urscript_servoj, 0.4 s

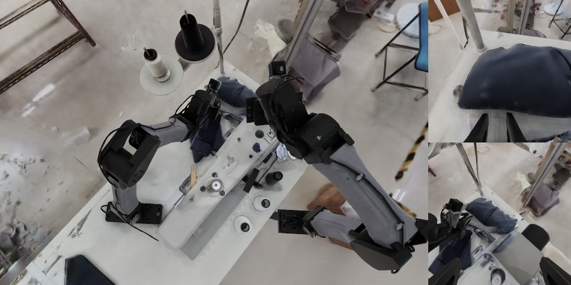R joints 41 84 93 -58 23 24, 327 -110 306, 70 10 -71, 14 -99 1, 90. L joints -33 118 61 21 -6 -4, 447 46 35, 72 -34 -60, -44 -90 -1, 23. Camera 48 5 890, 25 4 -97, 5 -100 -2
servoj([0.7133, 1.4681, 1.6239, -1.0130, 0.4075, 0.4161]) # right
rq_move(7) # right
servoj([-0.5723, 2.0580, 1.0594, 0.3608, -0.0978, -0.0785]) # left
rq_move(193) # left

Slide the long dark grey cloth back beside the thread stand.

rq_move(6) # right
servoj([-0.5683, 2.0452, 1.0647, 0.4453, -0.0960, -0.0695]) # left
rq_move(197) # left
